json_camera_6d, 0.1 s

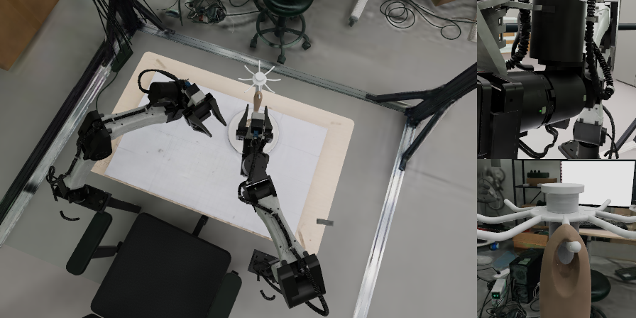R 52 -141 799, 10 -99 13, 100 10 -1, 47. L -63 -89 795, 63 69 -35, -77 61 -19, 49. Camera 1093, 1 -26 -96
{"right": {"position": [0.052, -0.141, 0.799], "rotation": [0.001, -0.126, -0.992, 0.995, 0.099, -0.011], "gripper": 0.047}, "left": {"position": [-0.063, -0.089, 0.795], "rotation": [-0.076, -0.388, -0.919, -0.771, 0.607, -0.193], "gripper": 0.049}}

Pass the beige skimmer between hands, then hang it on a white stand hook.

{"right": {"position": [0.051, -0.118, 0.793], "rotation": [-0.008, -0.145, -0.989, 0.993, 0.112, -0.024], "gripper": 0.048}, "left": {"position": [-0.063, -0.089, 0.795], "rotation": [-0.076, -0.388, -0.918, -0.771, 0.607, -0.193], "gripper": 0.050}}
